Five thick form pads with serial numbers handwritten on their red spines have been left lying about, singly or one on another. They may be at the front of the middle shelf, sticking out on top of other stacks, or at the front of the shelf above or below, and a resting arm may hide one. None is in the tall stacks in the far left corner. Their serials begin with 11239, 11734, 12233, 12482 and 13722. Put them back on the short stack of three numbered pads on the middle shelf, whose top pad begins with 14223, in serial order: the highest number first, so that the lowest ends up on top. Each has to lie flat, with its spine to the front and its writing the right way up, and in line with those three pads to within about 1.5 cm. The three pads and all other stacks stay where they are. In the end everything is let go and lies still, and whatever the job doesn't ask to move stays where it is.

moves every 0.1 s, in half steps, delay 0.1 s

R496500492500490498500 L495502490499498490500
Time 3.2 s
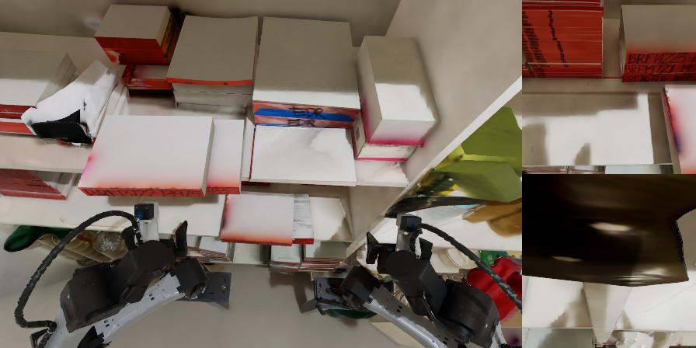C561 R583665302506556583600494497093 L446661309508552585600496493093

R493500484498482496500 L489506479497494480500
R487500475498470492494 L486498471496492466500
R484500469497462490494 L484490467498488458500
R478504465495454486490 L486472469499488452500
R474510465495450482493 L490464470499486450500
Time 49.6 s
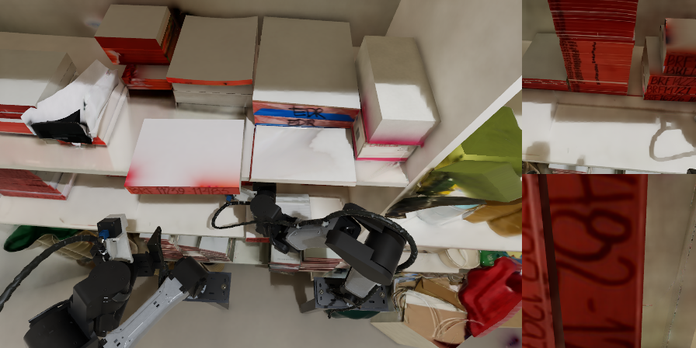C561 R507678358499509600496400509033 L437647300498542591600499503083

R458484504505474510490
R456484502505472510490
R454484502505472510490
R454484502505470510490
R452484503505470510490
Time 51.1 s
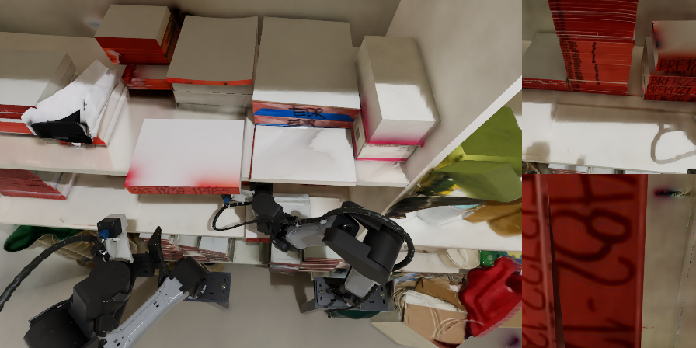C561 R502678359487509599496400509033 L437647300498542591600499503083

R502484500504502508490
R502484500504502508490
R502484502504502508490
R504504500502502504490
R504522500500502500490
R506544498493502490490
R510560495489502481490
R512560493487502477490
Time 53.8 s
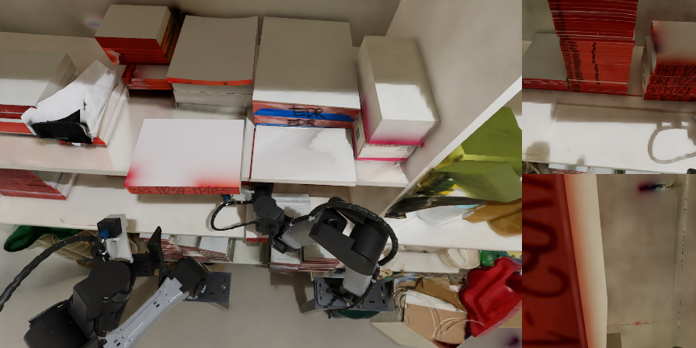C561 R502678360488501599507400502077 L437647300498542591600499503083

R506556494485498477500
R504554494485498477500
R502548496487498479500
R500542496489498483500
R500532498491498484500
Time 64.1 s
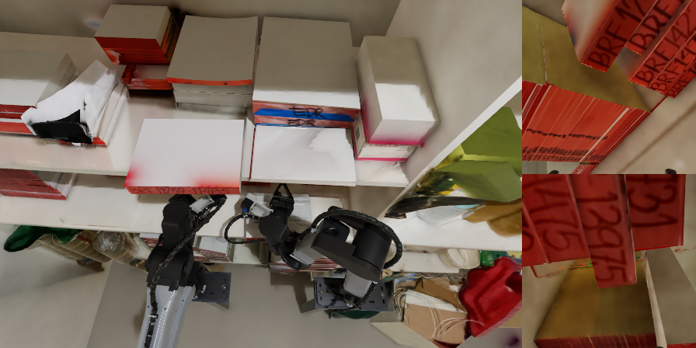C561 R521692348510512599515402510058 L457679341500540591548580465059

R528494496501498478500 L526478565536540540500
R526496497501498480500 L523474559536538540500
R520494495501498486500 L520464543534530530500
R520498495499500488500 L518464535534528528500
R520500495499500488500 L516466531531526526500
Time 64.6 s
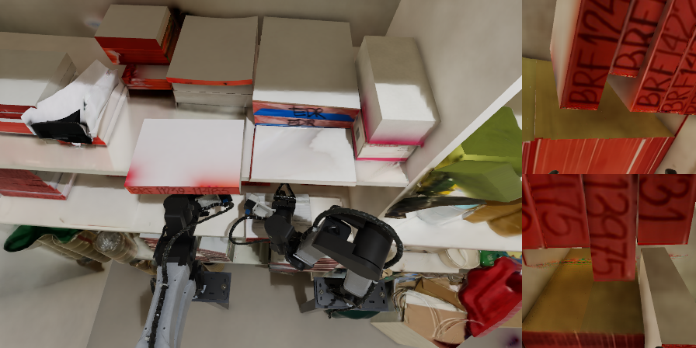C561 R523692349510511599505401511058 L460683349509534594526590465059

R520500495499500490500 L511474523525520521500
R520502495499500490500 L511480519523518519500
R520502493500502492500 L511478517523518519500
R518502493500502494500 L509478514521514515500
R518504493500502494500 L507482512519514513500
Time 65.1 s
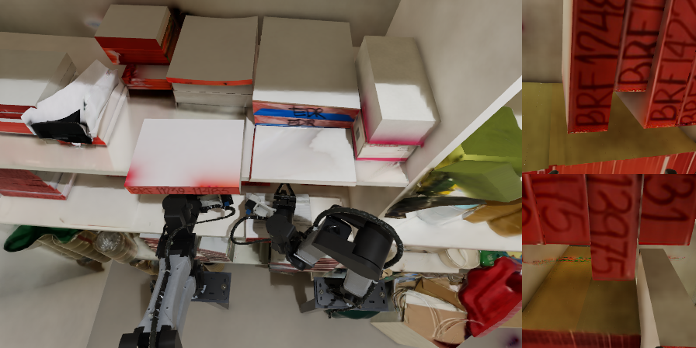C561 R524691349510511599501401511058 L461684353515527595509595471059

R518504493 L507482510519514513500
R518504493 L507486510517514513500
R516504495 L509488510515514513500
R510500497 L508484508515512511500
R506496498 L506480506515510509500
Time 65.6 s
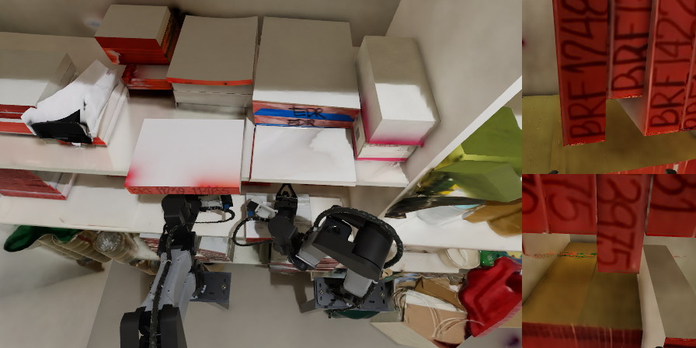C561 R525692349510511599498401511058 L462685354519524595501597475059

R502496500 L504480506514508507500
R502496500 L504482504512508505500
L502486504510506503500
L502486502508504502500
L502486500506504502500
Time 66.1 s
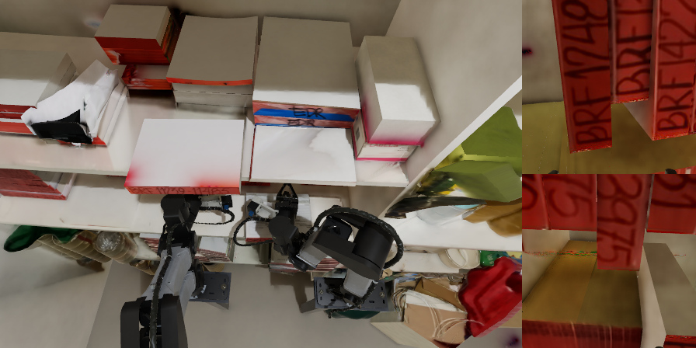C561 R526692349511511599498401511058 L462684355521521596497598480059

L502488500506502500500
L502492500
L502494500
L502494500
hold
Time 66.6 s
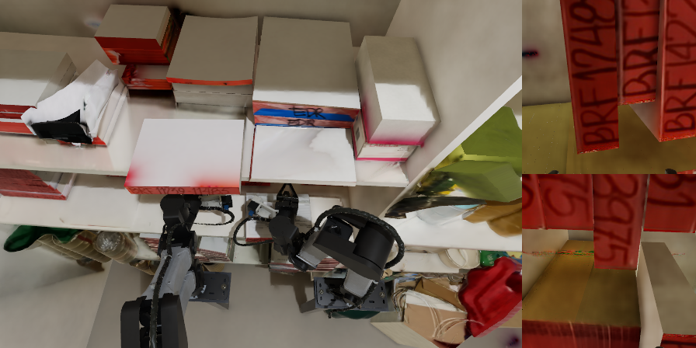C561 R526692349511510599499401511058 L462683355522519596496598481059

hold
hold
L501498514
L502494528502500500500
L504490542
L505480554506500500500
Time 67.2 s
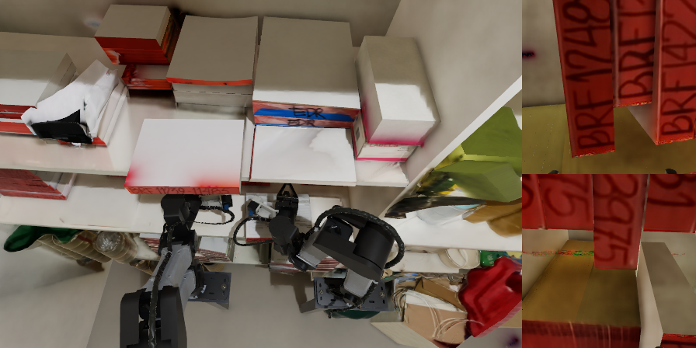C561 R526692349511510599499401511058 L462687357522523595496597477059

L507460560512498499500
L507452558516498499500
L505458550514496499500
L502466542512496497500
L504468538510498499500
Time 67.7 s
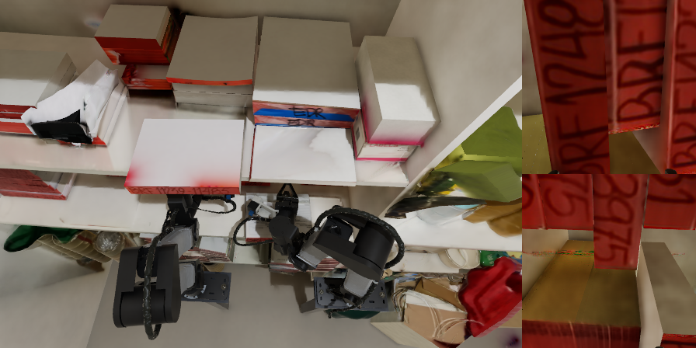C561 R526692349511510599499401511058 L463686365522522595496597478059

L506470536510498499500
L506470534510500499500
L508472532508500500500
L508474532506500500500
L508476530506500500500
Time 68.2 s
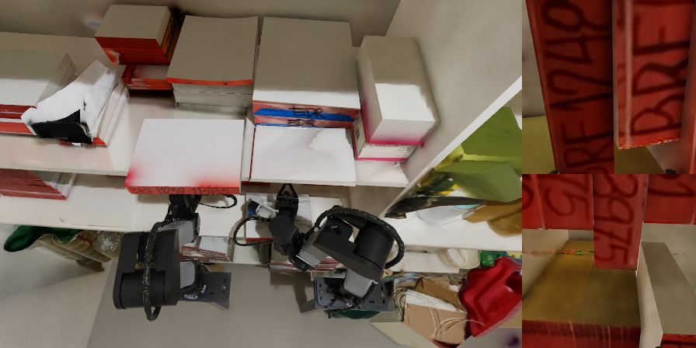C561 R526692349511510599499401511058 L463685368522521595496598479059

L507478524
L505480518
L503482514
L503482514
L503484514
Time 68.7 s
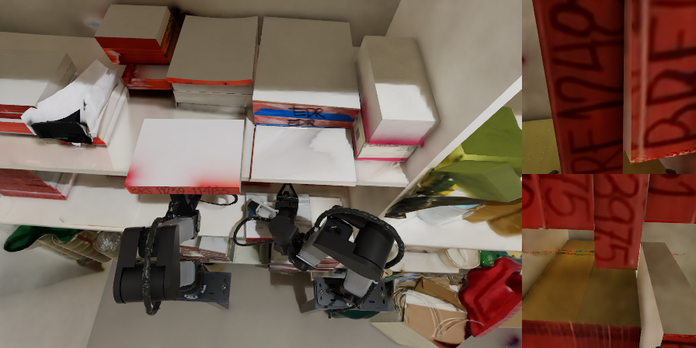C561 R526692349511510599498401511058 L464684371522520595496598480059

L503486510
L500494506
hold
hold
hold
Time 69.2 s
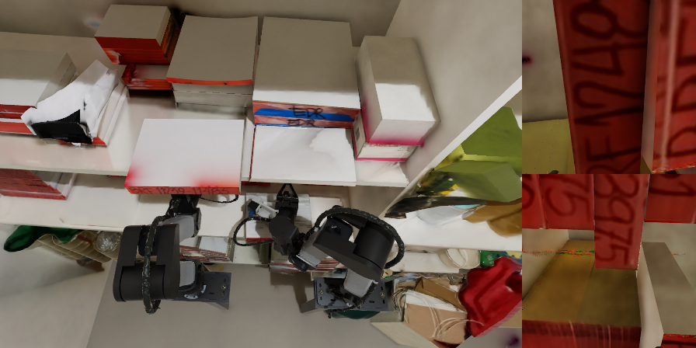C561 R526692349511510599498401511058 L464683372522519596496598481059

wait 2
L502498508502504500500
L503496516502508502500
L503494520502510502500
L505492514504510502500
L503496510502508504500
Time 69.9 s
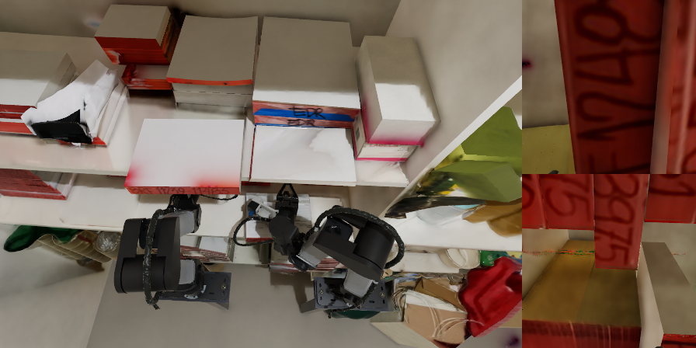C561 R526692349511510599498401511058 L465682375525518595497598482059

L503502510500508504500
L501502510500508504500
L499504510500508504500
L500506508498508504500
L500504506500506504500
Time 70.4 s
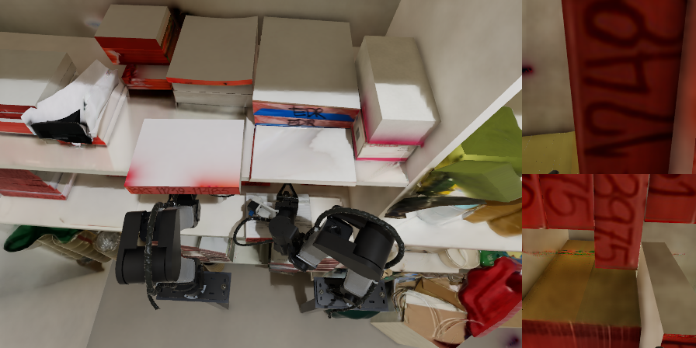C561 R526692349511510599498401511058 L466682377528518594496598482059

L500502502500506504500
L498506498
L498506496
L498504498
L496506498
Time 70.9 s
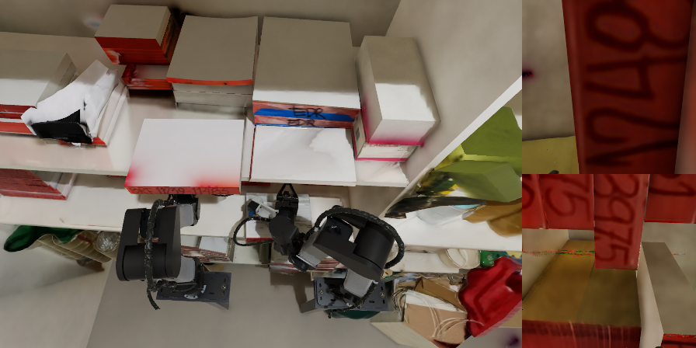C561 R526692349511510599498401511058 L466682378529518594496598483059

L498504498
L498504498
hold
hold
hold
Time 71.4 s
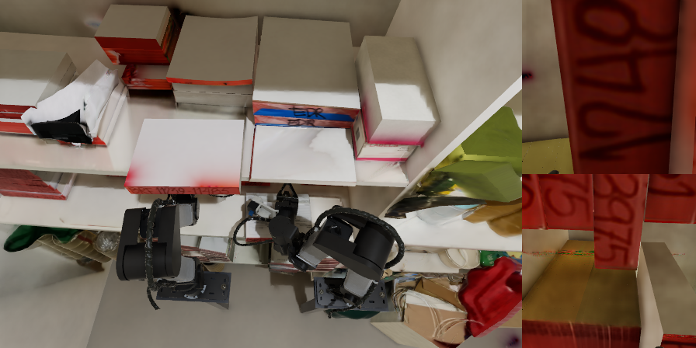C561 R526692349511510599498401511058 L466682378530518594494598483059

hold
L500488498498498498481
L500472498498498498481
L500458500498498498460
L498448502500498498460
